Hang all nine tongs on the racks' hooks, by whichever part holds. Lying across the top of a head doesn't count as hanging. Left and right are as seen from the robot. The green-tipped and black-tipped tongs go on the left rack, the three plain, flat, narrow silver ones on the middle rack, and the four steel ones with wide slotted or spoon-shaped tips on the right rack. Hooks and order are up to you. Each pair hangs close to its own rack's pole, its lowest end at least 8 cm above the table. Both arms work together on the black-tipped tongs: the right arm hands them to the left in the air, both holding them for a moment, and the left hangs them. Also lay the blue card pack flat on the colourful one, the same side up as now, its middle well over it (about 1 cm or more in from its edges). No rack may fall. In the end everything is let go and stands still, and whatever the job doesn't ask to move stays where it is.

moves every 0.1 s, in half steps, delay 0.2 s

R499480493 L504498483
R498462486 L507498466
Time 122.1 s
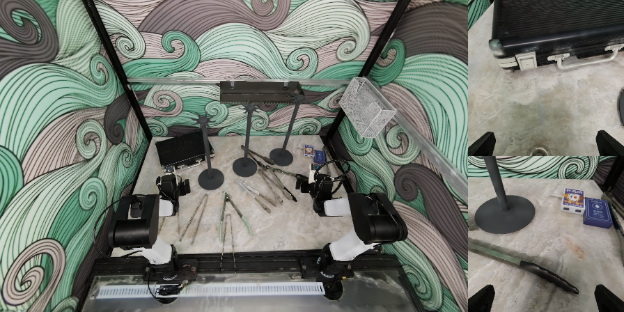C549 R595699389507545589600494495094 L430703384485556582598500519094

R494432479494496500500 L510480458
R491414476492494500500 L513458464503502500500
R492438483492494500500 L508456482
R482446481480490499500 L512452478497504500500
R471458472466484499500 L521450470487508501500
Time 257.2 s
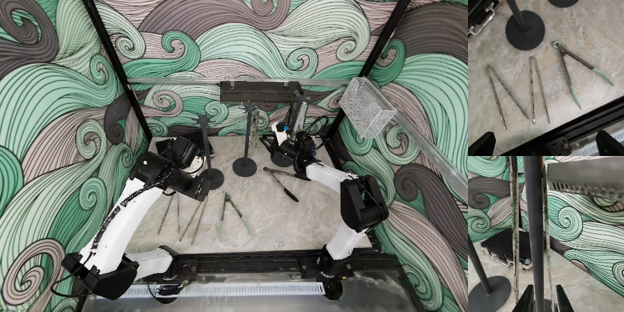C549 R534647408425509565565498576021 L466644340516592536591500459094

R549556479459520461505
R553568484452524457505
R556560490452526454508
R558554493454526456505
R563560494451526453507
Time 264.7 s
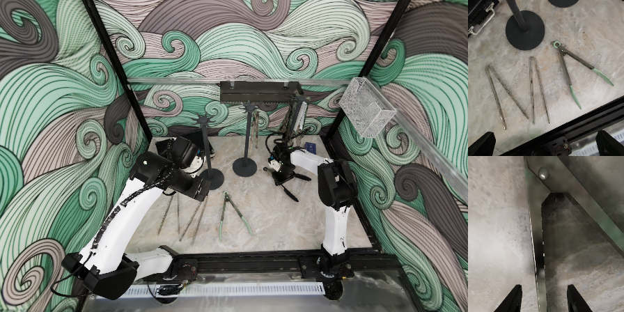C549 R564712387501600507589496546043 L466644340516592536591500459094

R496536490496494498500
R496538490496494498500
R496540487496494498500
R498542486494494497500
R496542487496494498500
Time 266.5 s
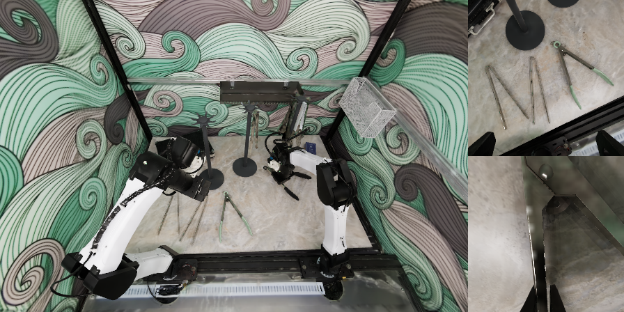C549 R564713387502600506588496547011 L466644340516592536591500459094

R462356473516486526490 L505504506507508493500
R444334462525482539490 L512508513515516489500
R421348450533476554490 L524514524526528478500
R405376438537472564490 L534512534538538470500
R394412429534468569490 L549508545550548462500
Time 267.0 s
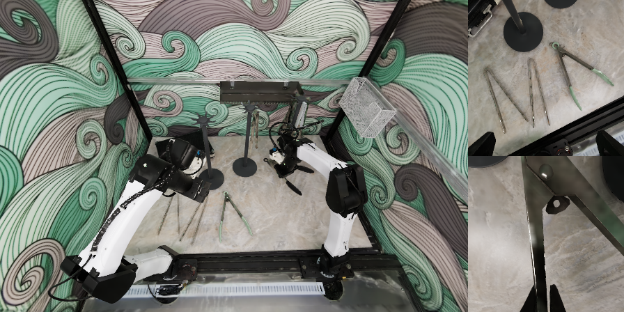C549 R559688385487598517587503550011 L467646340521590538589499455094

R385424437535466574490 L560502554558554457500
R379422448541466577490 L571494557566558453500
R375412449545466581490 L575488558570560452500
R373408448546466585490 L580478554574562451500
R373404448546464588490 L581470550579560450500
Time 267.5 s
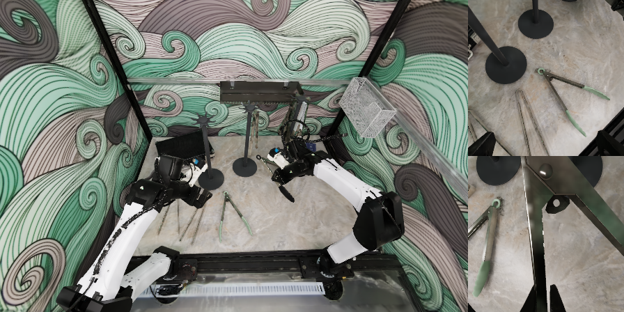C549 R542677369448581527572524565011 L472656347550571549575492435094

R376408448543464588490 L573466547579564450481
R379408448540464588490 L560460542578568452481
R388408449536464584490 L546456542577572457477
R399402449536464581490 L538458533578578461486
R410400452535466577490 L530468524574580465478
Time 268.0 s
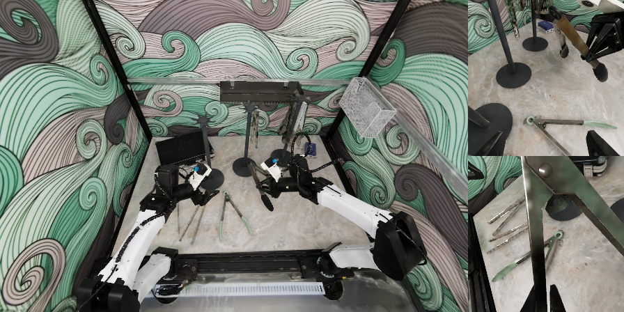C549 R521673357415547525546541578011 L481661356581535547550499414069

R420410451532468574490 L525476515574582468485
R431422452527470565490 L527468503570574473490
R443426449526472561490 L527466497565566476500
R458426457526476552490 L526458493555548483500
R469430460526480546490 L524462491544536486500
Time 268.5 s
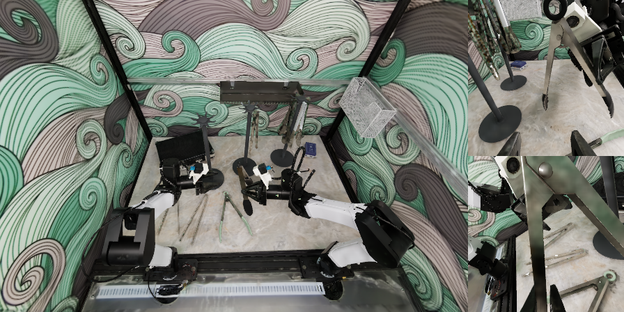C549 R505667349402513513518548586011 L486665365598508516515517402045

R480438464524484541490 L526468487531524493500
R485448463521486535490 L527474491523518495500
R493458469517490528490 L517480495514512498500
R500466473516492521490 L510486499509508498500
R504470478514494515490 L503494500504506499500
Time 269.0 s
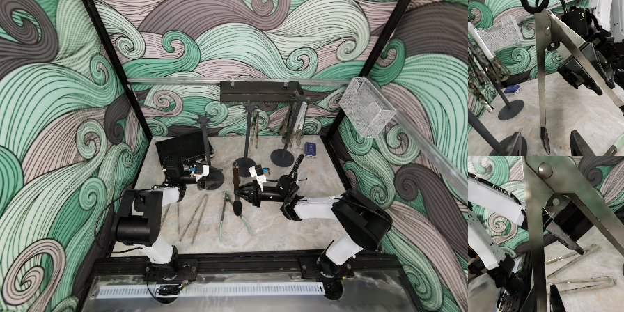C549 R499661346400495505502545589011 L490661364600501503503534406045

R504478480514496512490 L503498500
R504484480511496509490
R502486482511496509490
R504488483511496509490
R504486483511496509490
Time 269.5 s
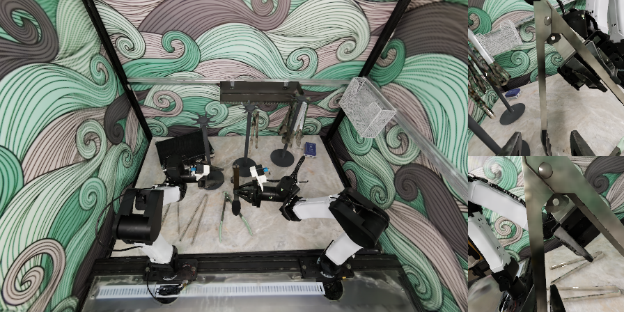C549 R499659345400492504500544590011 L490660364600501502502536407045

R504488483510496507490
R504488483510498507490 L501496499
R504488483511498506490
R504488483511498506490
R504488483511498506490
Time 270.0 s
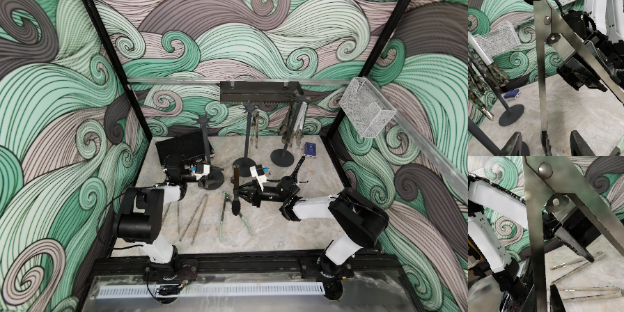C549 R499659345400491504500543590011 L490660364600500501500536407045

R504488483511498506490
R504488483511498506490
R503486486511498506490
R503484489510498507490
R502484493508498506490
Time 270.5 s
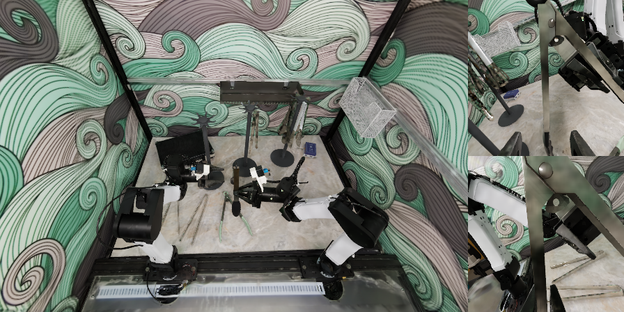C549 R499659344400491503499543590011 L490660364600500500500536407045

R503488494507500505490
R503490494506500503490
R502492496506500503490
R502492496506500503490
R502490496506500503490
R502492496
R502492496
R502492496 L516496496501494499500
R503492497 L529494493503490500500
R503492497 L540494493504490499500
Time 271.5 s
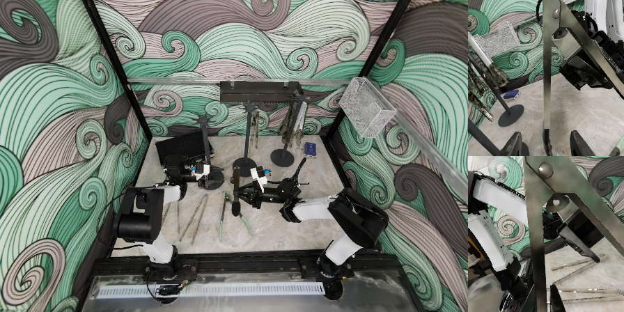C549 R499658344401490503498541591011 L491660364600500500500536407045

R501492499 L538496497503488500500
R501492499 L525502504501488501500
R501492499 L520504506500488500500
R501492499 L517504509500488500500
R501492499 L517504506500490500500
